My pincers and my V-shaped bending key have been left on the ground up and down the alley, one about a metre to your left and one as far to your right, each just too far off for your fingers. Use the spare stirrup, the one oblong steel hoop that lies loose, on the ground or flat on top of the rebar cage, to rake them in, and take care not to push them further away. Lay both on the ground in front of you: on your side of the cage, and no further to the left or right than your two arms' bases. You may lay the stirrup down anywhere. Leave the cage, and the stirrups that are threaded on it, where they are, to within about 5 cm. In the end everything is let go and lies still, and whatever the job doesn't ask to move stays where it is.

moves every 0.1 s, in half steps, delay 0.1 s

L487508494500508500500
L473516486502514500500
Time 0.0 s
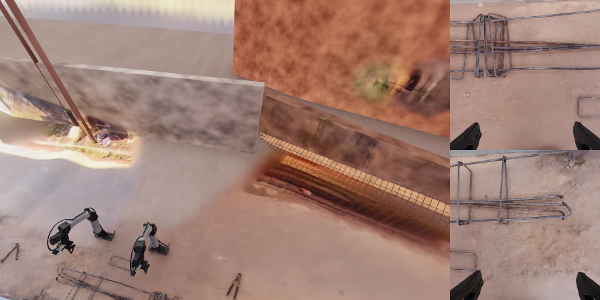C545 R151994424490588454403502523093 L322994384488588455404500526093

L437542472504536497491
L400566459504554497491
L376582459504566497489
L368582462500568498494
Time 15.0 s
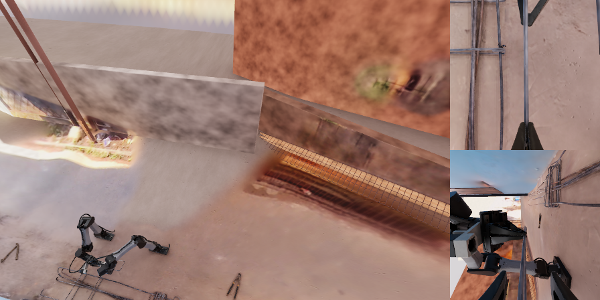C545 R218999404590504457496600501040 L245999398456589513524498597004

R500484486492502501500
R500484486492502501500
R500486488492502501500
R499492494494502501464
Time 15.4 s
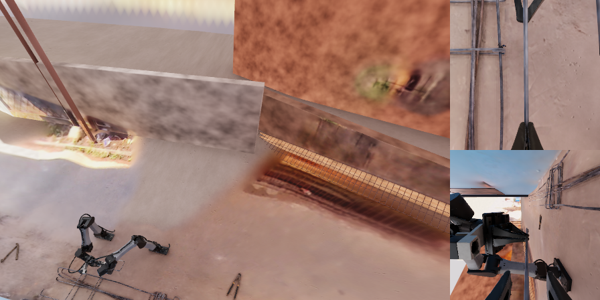C545 R218999403590503456496600499036 L245999398456589513524498597004

R500498498498500500464
R500500500498500500485
hold
hold
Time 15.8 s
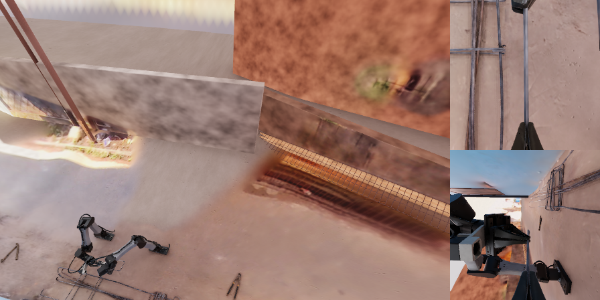C545 R218999402589503455496600498004 L245999398456589513524498597004

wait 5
L498500500502500500537
L498500500502500500537
L498500500500500500525
hold
hold
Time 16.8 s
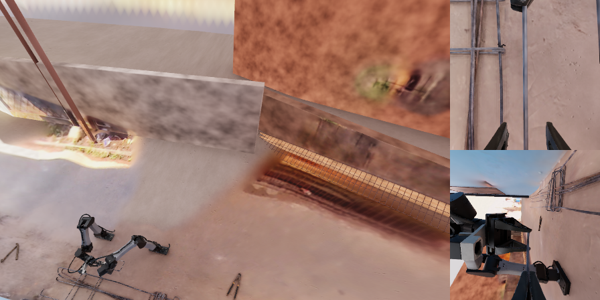C545 R218999402589502455495600496004 L245999398457589513524498597039

hold
L503488495505498503500
L507474495507496505500
L521436495518486511500
L536404494529478518500
R481498495504506499497 L542408483540462524507
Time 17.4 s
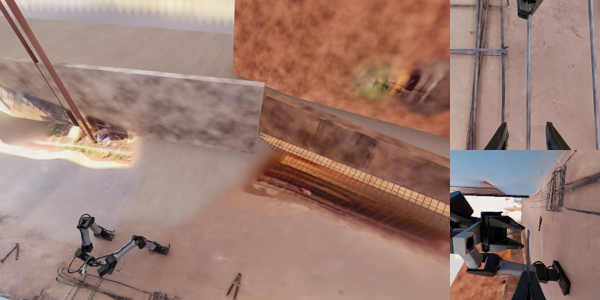C545 R218999402589502455495600496004 L247999396453587513521496598039

R464496488506512499497 L541428477551452526507
R413488477508528497497 L537450476557444527511
R369478468510542496497 L528446473556440532508
R340470473509550494497 L522438472550438537511
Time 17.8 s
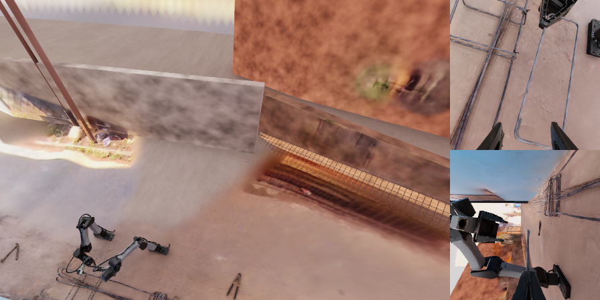C545 R210999399585503448496600500004 L254999389439577516496478597051

R335466480509552494497 L522430470547436539507
R337468492509552493497 L520426471541436542509
R338468497509552493497 L517424469537438543506
R337466508509554493497 L514436473535446541507
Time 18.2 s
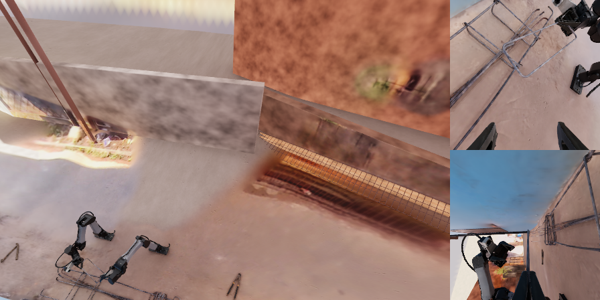C545 R182999396565505425500600506004 L259997383424564509470453583063

R336462514507554493497 L512442472533450539505
R336460526505554493497 L510454474530458538506
R337460534503554493497 L511458478526462536500
R341456544500554498497 L509462482522466537505
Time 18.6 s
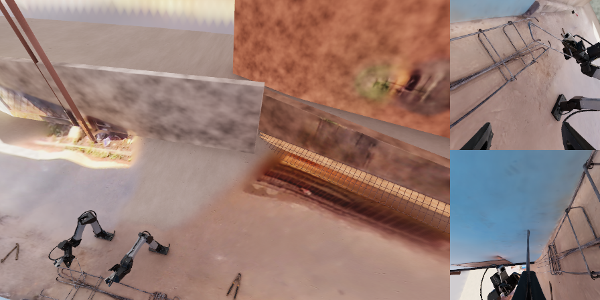C545 R154999399539506408506599509004 L263993379414551498458433562071

R344450549498554500497 L510466486520468535500
R344448553497558505497 L511468490518472534505
R342446553495564509497 L511470492515476532500
R341456558497570509497 L509474494513478532505
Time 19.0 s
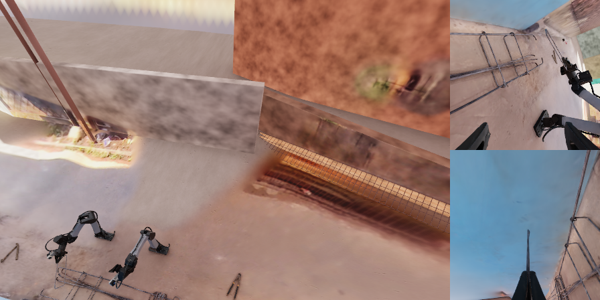C545 R127999406509506401510599507004 L265993378409541489459420543077

R335462561499576508497 L510480498511480531500
R333472569501580508497 L511482504511482531500
R328480576501584506497 L511482506509484529500
R330490590503588504497 L512484510507484529500
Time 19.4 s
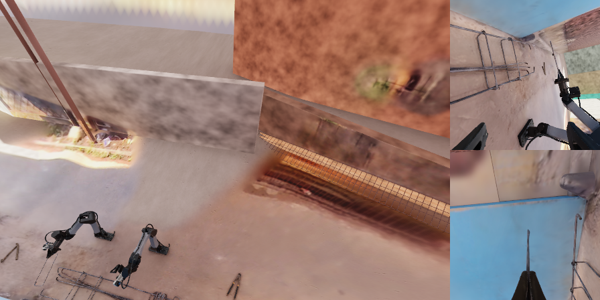C545 R103999416472507404508600504004 L267995379407532484465411528080

R332492602504590501497 L510488513507486529500
R342488616505590503497 L511490517506488527506
R348484625503590506497 L511492518506490527506
R360488636505590505497 L512494522504490528505
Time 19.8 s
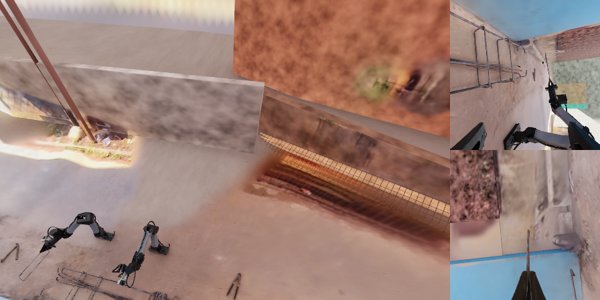C545 R079999430435511425511599505004 L269999382405524479473405515084

R369490642505590505497 L513496528504490528500
R382488648505588505497 L513498530504492528500
R389484655505588507497 L515496532502492526500
R396486658507588507497 L516498536500494526500
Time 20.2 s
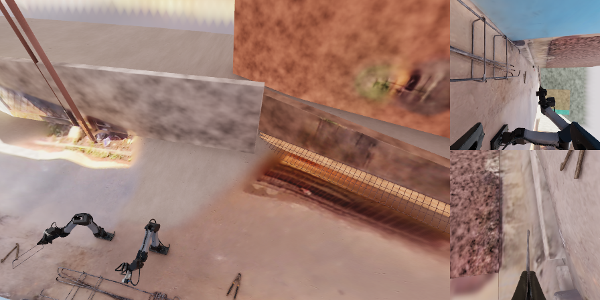C545 R060999450410514459514599504004 L271999387404516477483402504087

R398490658507588507497 L515500542500494526500
R384492626505574507497 L512496539500496524505
R371492593504560510497 L512490535497496521505
R364478550500538512497 L508482523493498517500
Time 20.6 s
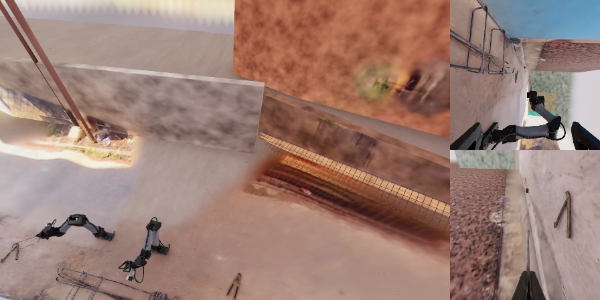C545 R042999470401515497515599503004 L273999394404509475492400495091

R369468519498522514497 L507480517490498514500
R379462503499512516497 L506480509489498510500
R386464496497508517497 L505480505489498506500
R392480495498506514497 L505480503488496504500
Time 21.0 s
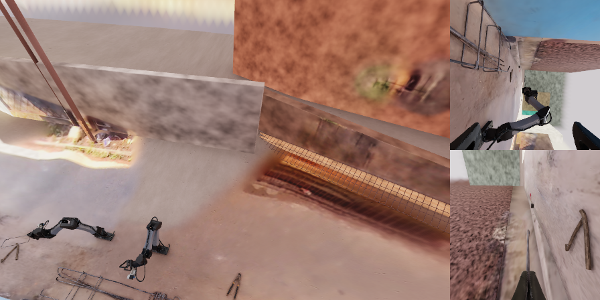C545 R020999471401510507510599502004 L273999396403504475497400494092

R396498494498506511497 L505484503488496504500
R402520495499504506497 L504484501490496504500
R408534496499504504497 L504488501490496504500
R419566499500504500497 L504490499492496503500
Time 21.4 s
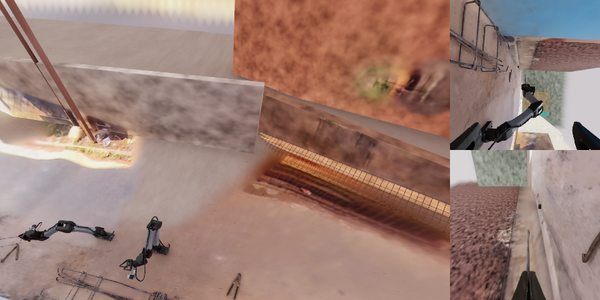C545 R002999468400504508504600501004 L274999396403503475498400496092

R427594499501504494497 L504494499494498501500
R450600504502504489497 L502496498
R467594509502504488497
R482574511502504489497
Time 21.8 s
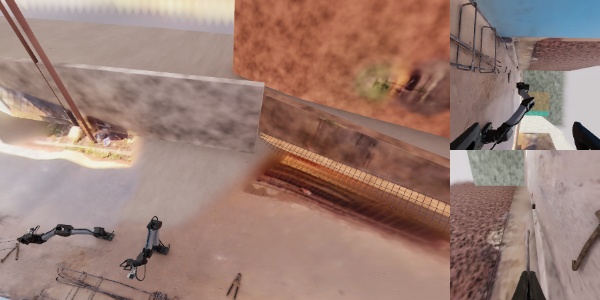C545 R000999466401508508508600502004 L274999397403501475499400498092

R486550512501504496497
R488532512500504498497
R490530512500504498497
R490524514
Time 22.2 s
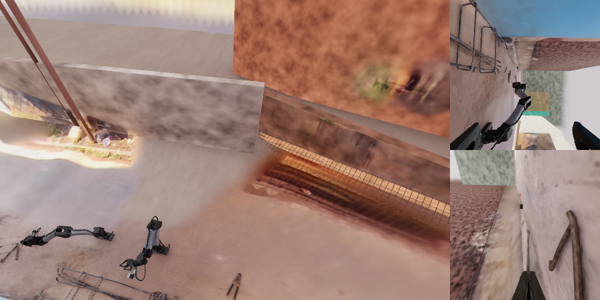C545 R000999466401515508515599503004 L274999397403501475499400498092

R492522513500504500497
R494514513
R494504513500504502497
R494494513
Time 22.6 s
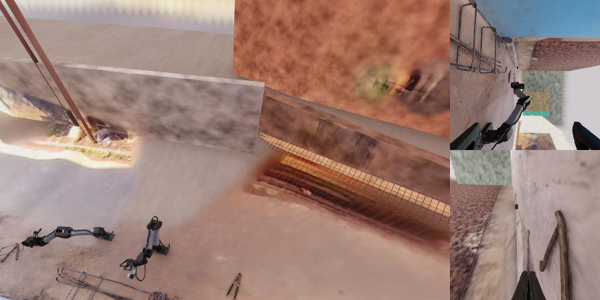C545 R000999466402518508518598504004 L274999397403501475499400498092

R494490513
R494490513
R494490513
R494490513
